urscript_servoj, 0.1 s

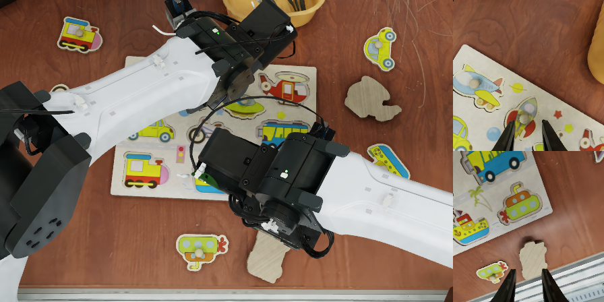R joints 61 91 65 -63 5 88, 146 -71 80, 7 -3 -100, -46 -89 -1, 30. L joints -46 122 93 -50 -25 -72, 364 31 48, 42 17 -89, 47 -88 5, 29. Camera -2 5 850, 30 -1 -96, 0 -100 1
servoj([1.0715, 1.5838, 1.1335, -1.0983, 0.0877, 1.5416]) # right
rq_move(173) # right
servoj([-0.8057, 2.1316, 1.6293, -0.8755, -0.4383, -1.2568]) # left
rq_move(175) # left

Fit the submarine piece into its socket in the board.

servoj([1.2104, 1.8037, 1.3330, -1.0976, 0.0253, 1.7342]) # right
servoj([-0.7600, 1.9970, 1.5435, -0.8766, -0.4166, -1.2079]) # left
rq_move(172) # left
